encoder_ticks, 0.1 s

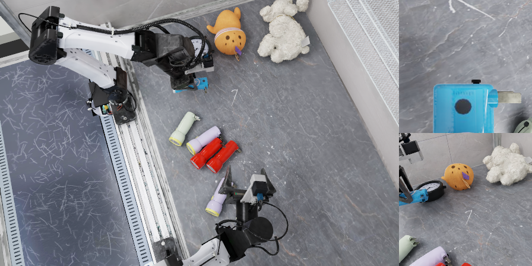R joints 9 79 23 44 -60 -1, 289 -115 178, 37 92 -11, 91 -38 -17, 94. L joints -16 61 38 -36 3 -5, 252 224 101, 47 -20 -86, -23 -97 10, 37. Camera 112 -235 1051, 10 29 -95, 94 -33 0
2145,2945,2313,2545,1368,2039,94,1872,2742,2475,1637,2081,1993,37

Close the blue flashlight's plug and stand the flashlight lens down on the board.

2197,3015,2325,2670,1367,2119,94,1888,2766,2501,1657,2218,2112,0
